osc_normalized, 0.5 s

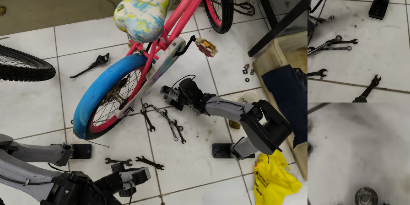R 261 -84 14, 22 61 -76, 94 -34 -1, 41. L -47 38 244, 27 -73 -63, -94 -33 -1, 0. Camera 51 1 874, 21 -1 -98, 0 -100 1

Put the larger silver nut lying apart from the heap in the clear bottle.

[0.009, 0.013, -0.064, 0.000, -0.010, 0.006, 0.09, 0.000, 0.000, 0.000, 0.000, 0.000, 0.000, 1.00]
